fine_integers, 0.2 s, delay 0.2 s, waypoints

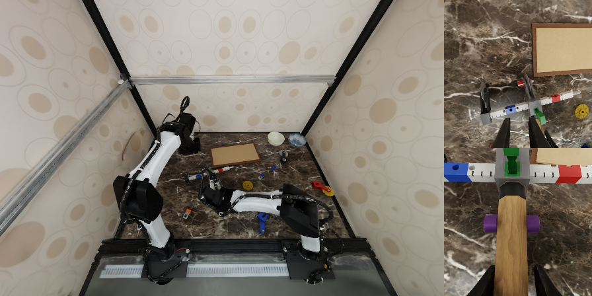R 252 96 57, 61 17 -77, 29 -96 1, 39. L 401 201 216, 33 -11 -94, 10 -98 15, 21. Camera -55 64 799, 63 -1 -77, -1 -100 0
25216,9579,5685,-28476,-4258,-10272,3873,40148,20144,21576,29661,1862,4998,2111

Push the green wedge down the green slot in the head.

22642,7712,11377,-27633,-6058,-10275,3798,36291,16536,21581,30582,1095,3878,0
